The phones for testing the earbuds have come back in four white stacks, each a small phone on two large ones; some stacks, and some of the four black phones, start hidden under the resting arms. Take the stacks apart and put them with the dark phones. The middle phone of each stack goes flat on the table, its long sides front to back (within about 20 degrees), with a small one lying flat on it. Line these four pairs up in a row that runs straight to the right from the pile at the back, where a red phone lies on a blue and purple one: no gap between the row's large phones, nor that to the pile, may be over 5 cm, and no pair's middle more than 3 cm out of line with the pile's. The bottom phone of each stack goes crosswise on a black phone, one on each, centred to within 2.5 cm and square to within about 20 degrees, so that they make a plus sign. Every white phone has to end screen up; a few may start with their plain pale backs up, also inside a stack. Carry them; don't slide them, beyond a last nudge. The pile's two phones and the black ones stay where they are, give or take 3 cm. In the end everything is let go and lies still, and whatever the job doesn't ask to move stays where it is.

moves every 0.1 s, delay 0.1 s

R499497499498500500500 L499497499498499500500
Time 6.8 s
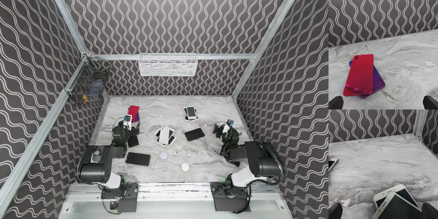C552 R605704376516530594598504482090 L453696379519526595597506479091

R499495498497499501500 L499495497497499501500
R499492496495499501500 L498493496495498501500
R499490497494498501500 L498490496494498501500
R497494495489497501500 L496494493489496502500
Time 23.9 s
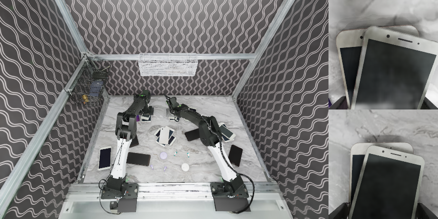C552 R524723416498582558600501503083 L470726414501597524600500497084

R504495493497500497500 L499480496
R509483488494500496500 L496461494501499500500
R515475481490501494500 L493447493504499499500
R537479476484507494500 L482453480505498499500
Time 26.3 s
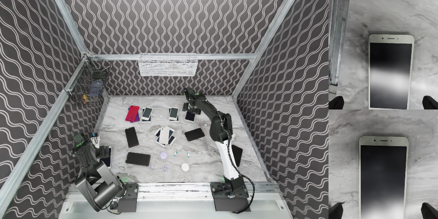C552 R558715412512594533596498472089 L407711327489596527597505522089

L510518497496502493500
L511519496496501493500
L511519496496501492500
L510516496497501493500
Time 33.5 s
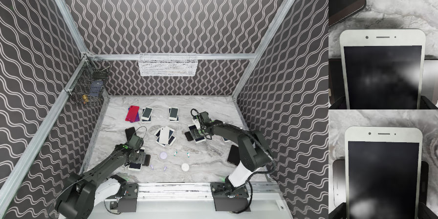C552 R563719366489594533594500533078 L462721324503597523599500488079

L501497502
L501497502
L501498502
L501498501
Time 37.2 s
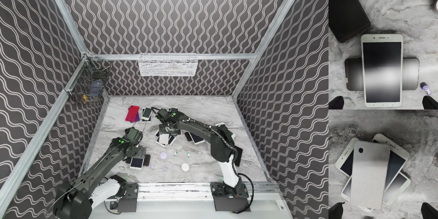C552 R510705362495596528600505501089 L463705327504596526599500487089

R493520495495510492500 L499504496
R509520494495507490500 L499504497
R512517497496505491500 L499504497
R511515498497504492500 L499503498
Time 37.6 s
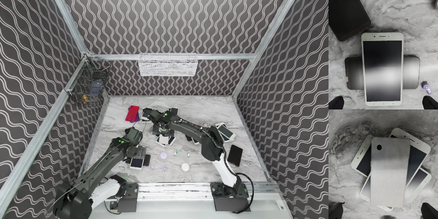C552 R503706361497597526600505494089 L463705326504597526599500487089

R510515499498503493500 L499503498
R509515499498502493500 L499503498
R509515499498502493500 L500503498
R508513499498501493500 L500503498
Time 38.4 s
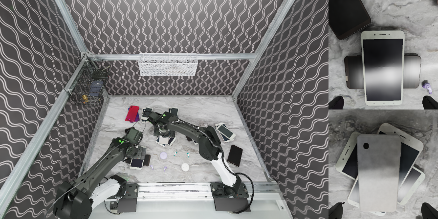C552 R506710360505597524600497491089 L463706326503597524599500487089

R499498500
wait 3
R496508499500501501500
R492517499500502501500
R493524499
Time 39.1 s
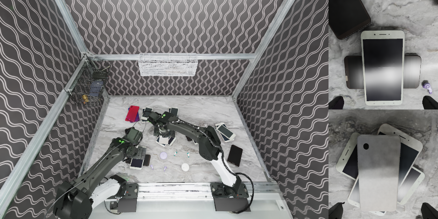C552 R506710360505597524600498490089 L463706326503597524599500487089

R495532499
R499531500499502499500
R500526502
R499519503
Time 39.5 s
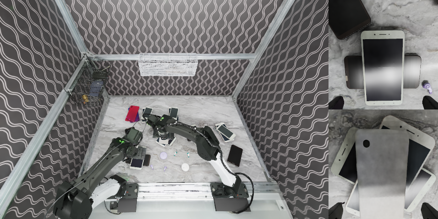C552 R504716360505597524599497489089 L463706326503597524599500487089

R501516502
R501513501
R502512501
R502510501
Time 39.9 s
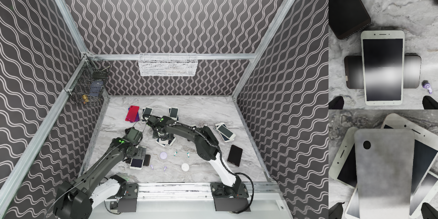C552 R504719360504597524599498489089 L463706326503597524599500487089

R503509500
R503509500
R503510500
R503508500
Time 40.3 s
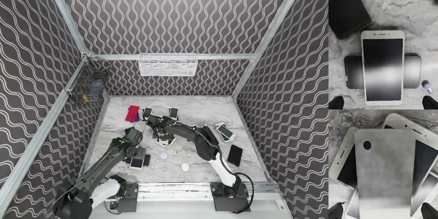C552 R504719360504597524599498489089 L463706326503597524599500487089

R502506501
R502502501
hold
hold
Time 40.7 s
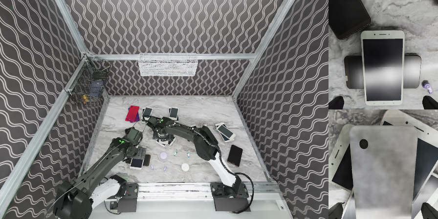C552 R504721360505597524599498489089 L463706326503597524599500487089

hold
hold
R500499500500500500460
R500499500500500500460
R500499500500500500460
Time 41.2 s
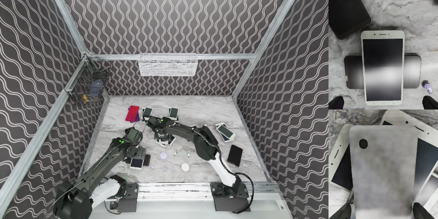C552 R504721360505597524599497489067 L463706326503597524599500487089

R500499500500500500460
R499499500500500500460
R500499500500500500460
L505495504500500496500
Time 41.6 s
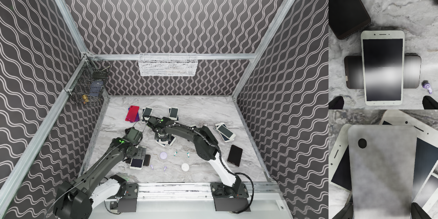C552 R504721360505597524599497488065 L463706326503597524599500487089

L509491509499501492500
R496484503502500503490 L521482518496501481500
R493468505504500505490 L532471528494501470500
R492450507506501513490 L540461540493501462500
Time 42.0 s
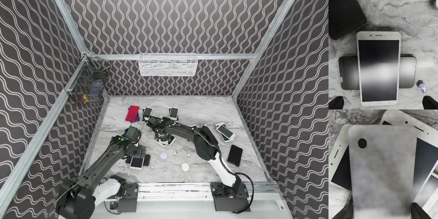C552 R504721360505597524599497488065 L465705328511597520599490490089

R490434509508502521490 L544456545492501458500
R489422512512502533490 L545454547491502457500
R486416518515503544490 L545452546491503457500
R489423518515503547490 L545451544490504456500
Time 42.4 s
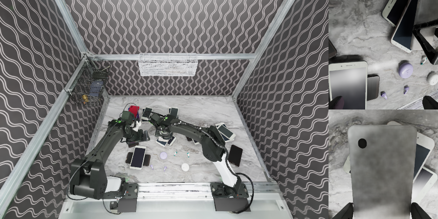C552 R505709360492596528598512487065 L474695345545588513589455497089

R488431518514503547490 L545449544490504456500
R488438515513502546490 L544448543489505455500
R489439513513501546490 L543446543489505455500
R491436512514500546490 L542447543490506455500
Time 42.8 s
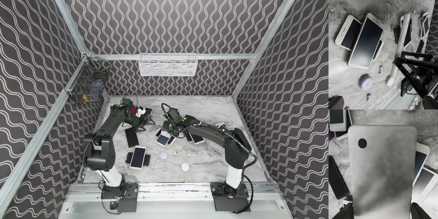C552 R509698362463585536587546481065 L485685362575566504566425502089

R491431513515500547490 L541447542491507454500
R491428513516500546490 L539457533493508460500
R492428511517499545490 L537465523493508465500
R493431509517499543490 L533472508495506475500
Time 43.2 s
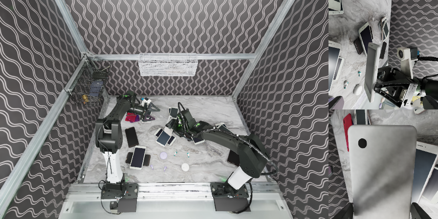C552 R514692363441568543566572478065 L496677378594535497535406505089

R495433508518499542490 L529474501498504482500
R495434508518499540490 L523480495499502488500
R497434507518499539490 L519483491499502491500
R498430505519499538490 L514479490500502493500
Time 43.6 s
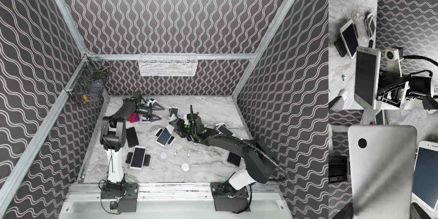C552 R517689364428548549542587476065 L504679379597523492524403511089

R500427503521499538490 L512479490500502494500
R501425501522499537490 L507479492500502494500
R503425499522499536490 L505479493501502494500
R503432498521499534490 L503478494502503494500
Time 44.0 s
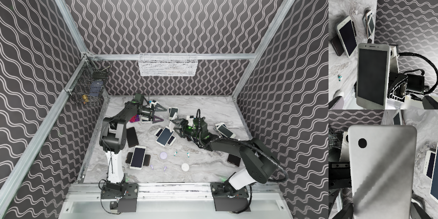C552 R518685365421527555518596478065 L507679378597522492523404514089

R504442497519499531490 L503478494502503495500
R503458497515499526490 L503478493502503495500
R503469497512500522490 L503477493503503495500
R502473497510499517490 L502478494503503495500
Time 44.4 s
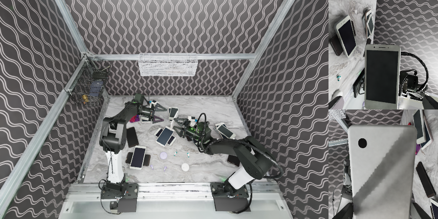C552 R519682365419509558497598481065 L507679377598521492522403514089

R501475498509500513490 L502482496503502496500
R501470498511499511490 L501489498502501498500
R501468498512499509490 L500496500
R500467498513499508490
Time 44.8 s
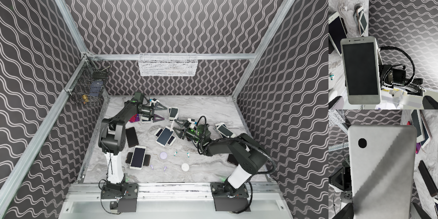C552 R520684365419506559491597477065 L508674376598517490518402512089

R500468497513499507490 L500502501
R500468497513499507490 L500503501
R500469497512499507490 L500503501
R500471497512499507490 L500503501
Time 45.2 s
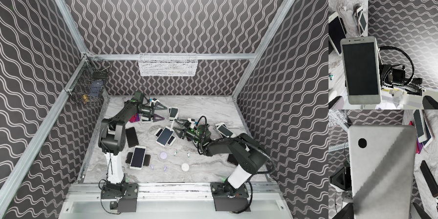C552 R520683366419504559489597478065 L508673376598517490518402511089

R500474497510499506490 L500503501
R500478498509499505490 L500503501
R500484498507499503490 L500503501
R500489498505499502490 L500503501
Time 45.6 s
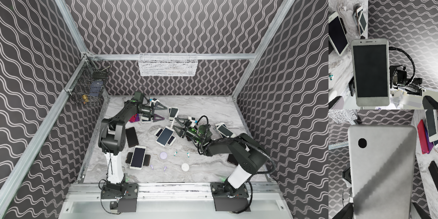C552 R520678365419497559485598485065 L508673376598517490518402511089

R500493499 L500503501
R500497499 L500503501
L500503501
L500503500
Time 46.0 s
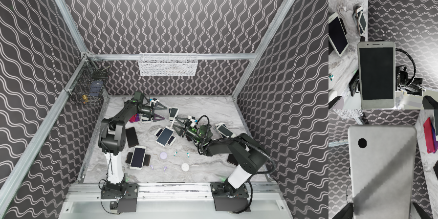C552 R520676365419494558484598488065 L508673376598517490518402511089

L500503500
L504506504499501501500
L508509507499502501500
L514512509498503501500
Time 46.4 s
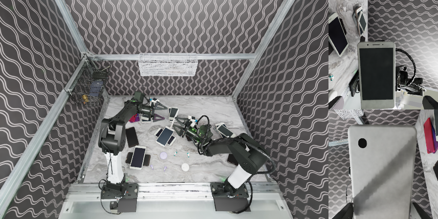C552 R520676365419494558484598488065 L508673376598517490518402510089

L518516509497504502500
L521516503497503502500
L523513498498501502500
L520510496
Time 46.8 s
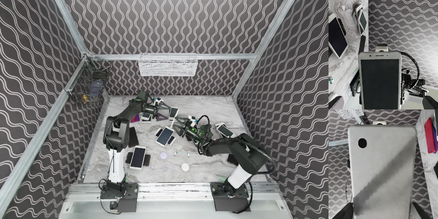C552 R520676365419493558484598488065 L514676378597517485519402510089

L516508496
L510497500
L506491502503498500500
L503489502503498499500
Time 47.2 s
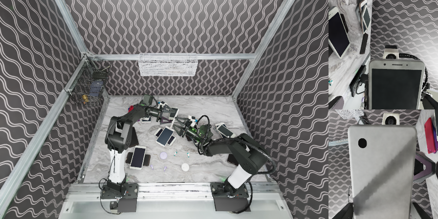C552 R520676365419493558484598488065 L520681376597518484520403514089

L501491501503498500500
L500493500
L500494500
L499494500
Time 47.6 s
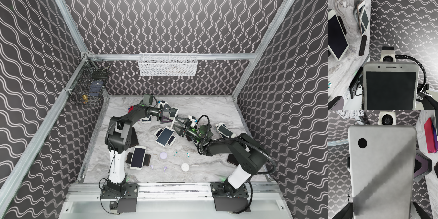C552 R520676365419493558484598488065 L520680376597517485519403513089

L499494499
L499495499
L500497499
hold
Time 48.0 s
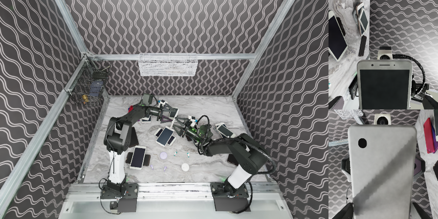C552 R520676365419494558484598488065 L520678376597518486520403511089

L500502500
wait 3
L501501500
L502501499
L505502498499502500500
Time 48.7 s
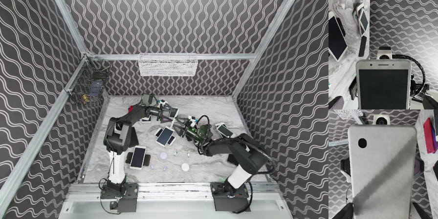C552 R520676365419494558484598488065 L520678376597518486520403511089

L508502497
L509501497500503500500
L508501498
L505501500
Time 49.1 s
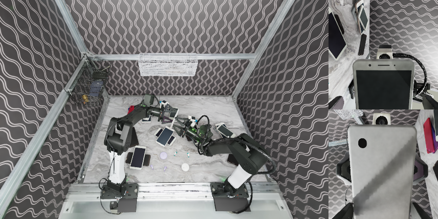C552 R520676365419494558484598488065 L523678374597518484520403511089

L503501503
L501501504500501500460
L501501504500500500460
L501501504501500499460
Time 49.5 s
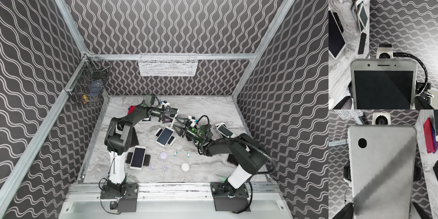C552 R520676365419494558484598488065 L523678374597518483520403511068

L501502504500500499460
L501502504501500499460
L501502504500500499460
L501502504
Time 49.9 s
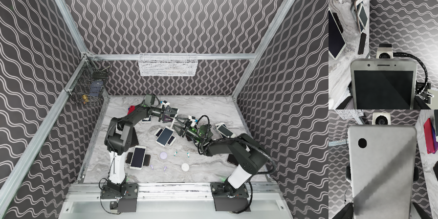C552 R520676365419494558484598488065 L523678374597518483520403511065

L501502504
L500501503
hold
R500498500
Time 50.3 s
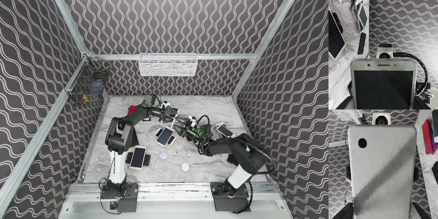C552 R520677365419495559485598488065 L524679374597518483520403512065

R500498500
R500498500
R500498500
R500498500
R500498500
R500498500
R500498500
R500498500
R500498500500500501526
R500498500500500501526
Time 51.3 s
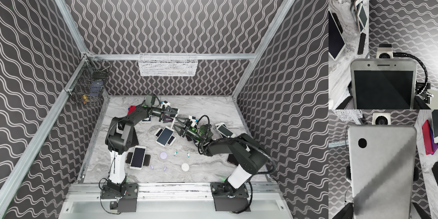C552 R520677366419495559485598488066 L524679374597517483520403512065

R499498500500500500522
R499505500
R499508501498500497500 L499500498
R499509501497500497500 L499500498
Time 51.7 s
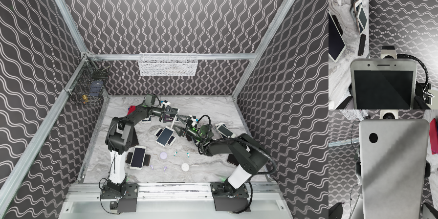C552 R520674365419491559481598490089 L524679375597518483519402510065

R506505499499500497500 L497493498502501499490
R513501496501500497500 L494486499504502498490
R525510495504504486500 L489491500510499505490
R535523496507508474500 L484499501514496511490
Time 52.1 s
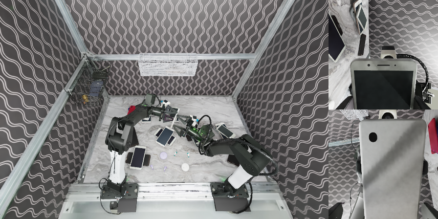C552 R522673365420491559483598490089 L524677375597518483520402508065

R542534497507509465500 L479518499517492523490
R545543498506509460500 L476530496519490532490
R547547500504508459500 L476532492522493537490
R546548500502507458500 L476534489523496539490
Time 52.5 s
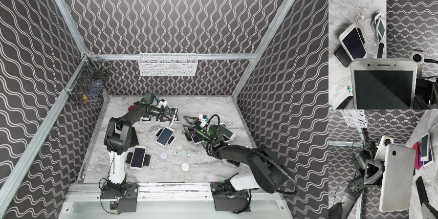C552 R536675364426504567508600503089 L519684378592540495539408496065

R546548499501504458500 L478541486521500541490
R546547498500502458500 L479546484519503542490
R548549498498500458500 L478545486519506543490
R548548498496497458500 L476540487520507543490
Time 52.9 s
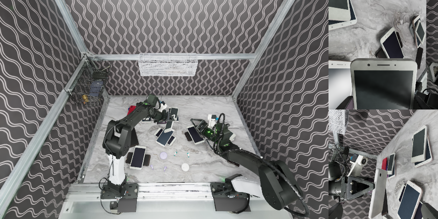C552 R551683366438525574544590506089 L515696375571571506570432480065

R549541499496494458500 L476536489520510543490
R551533499496491458500 L476536489519511543490
R552530497496488458500 L478534489516512540490
R552530496494485458500 L478537490512512538490
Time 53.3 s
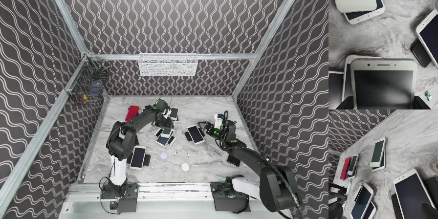C552 R569692368454548575576565505089 L513706372540590515587468462065

R552534495490481459500 L478536491507510531490
R552537495486479460500 L479534492503507526490
R553539493483476463500 L481522494502504518490
R552538490481474465500 L483512496502502512490
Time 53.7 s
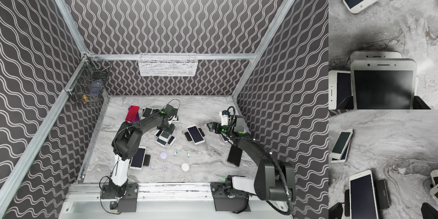C552 R588697371469567568594531512089 L512715369519596519587492451065

R552538490478473470500 L487506496501501508490
R551536490476472473500 L488506495500501507490
R544533492477474480500 L489506494500501506490
R536530493478475485500 L489506494500500506490
